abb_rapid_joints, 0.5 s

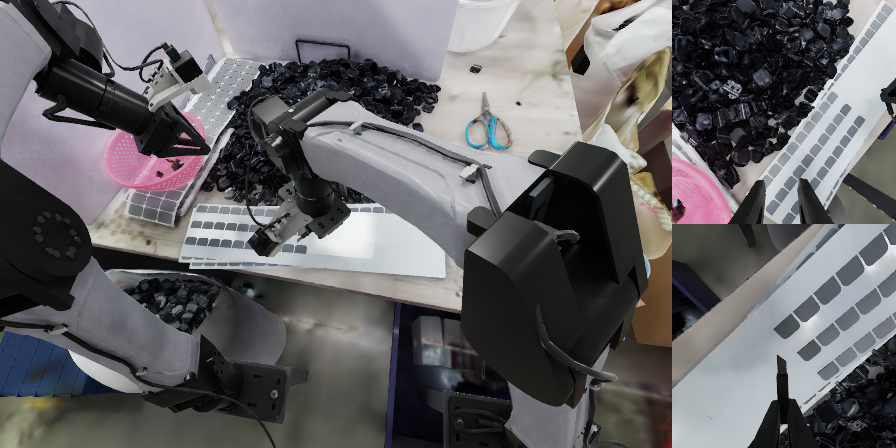R joints 49 121 103 -65 -4 -91, 275 112 82, 0 14 -99, 64 76 11, 7. L joints 26 108 103 -83 32 73, 358 309 185, 23 -46 -86, -75 -65 14, 25. Camera 56 5 553, 43 13 -90, 13 -99 -8
T_ROB_R: MoveAbsJ [49.5,121.3,103.1,-64.8,-4.4,-90.9], vmax, fine, tool0;
T_ROB_R: g_MoveTo 7.2;
T_ROB_L: MoveAbsJ [26.1,108.3,102.7,-83.1,31.7,72.7], vmax, fine, tool0;
T_ROB_L: g_MoveTo 25.4;

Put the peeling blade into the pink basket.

T_ROB_R: MoveAbsJ [22.9,92.3,67.1,-39.7,-43.6,-77.4], vmax, fine, tool0;
T_ROB_R: g_MoveTo 2.4;
T_ROB_L: MoveAbsJ [10.8,101.0,84.8,-86.8,60.5,96.9], vmax, fine, tool0;
T_ROB_L: g_MoveTo 25.2;
